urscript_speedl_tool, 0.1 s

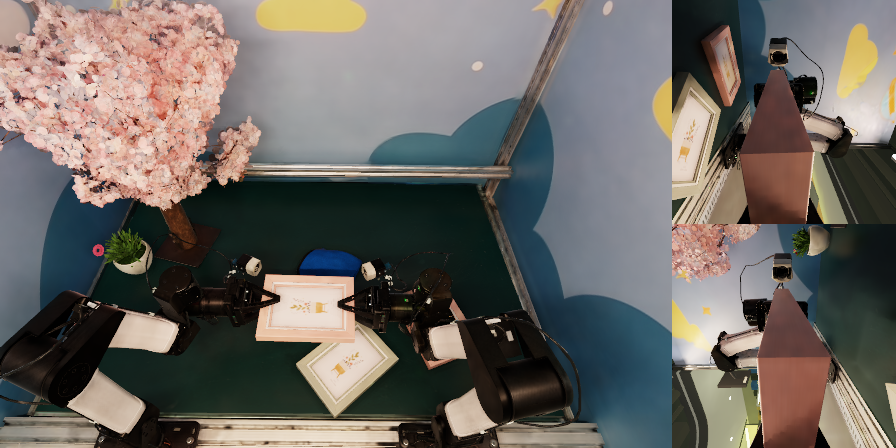R 21 695 350, -100 1 2, 1 100 -4, 19. L -126 690 359, 100 0 0, 0 -100 4, 20. Camera 868, 0 77 64, 100 0 0

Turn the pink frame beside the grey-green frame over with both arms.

speedl(in_tool([0.001, -0.003, 0.000, 0.00, 0.00, 0.00]), a=5) # right
rq_move(255) # right
speedl(in_tool([0.000, 0.000, 0.000, 0.00, 0.00, 0.00]), a=5) # left
rq_move(255) # left
